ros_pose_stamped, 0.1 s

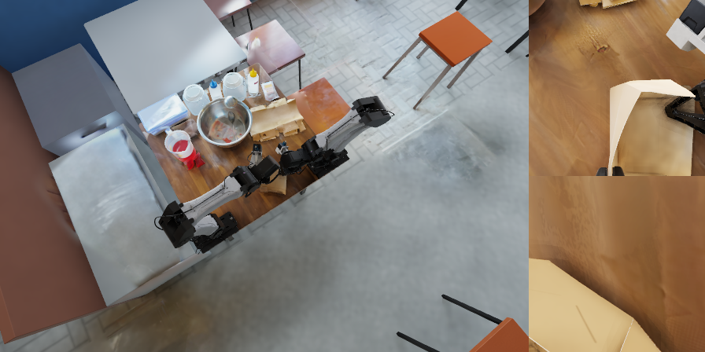R 62 -79 21, 20 47 -86, -17 -85 -50, 0. L 86 21 159, 39 -35 -85, -60 -80 5, 5. Camera -205 188 1128, 25 -17 -95, -55 -84 0
right_pose: {position: {x: 0.0624, y: -0.0790, z: 0.0206}, orientation: {x: -0.958, y: 0.107, z: -0.078, w: 0.254}}
right_gripper: {position: 0.0000}
left_pose: {position: {x: 0.0863, y: 0.0212, z: 0.1586}, orientation: {x: 0.916, y: -0.298, z: 0.246, w: 0.110}}
left_gripper: {position: 0.0050}

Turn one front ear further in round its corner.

right_pose: {position: {x: 0.0647, y: -0.0751, z: 0.0479}, orientation: {x: -0.952, y: 0.121, z: -0.096, w: 0.263}}
left_pose: {position: {x: 0.0876, y: 0.0224, z: 0.1581}, orientation: {x: 0.917, y: -0.293, z: 0.246, w: 0.109}}
left_gripper: {position: 0.0000}
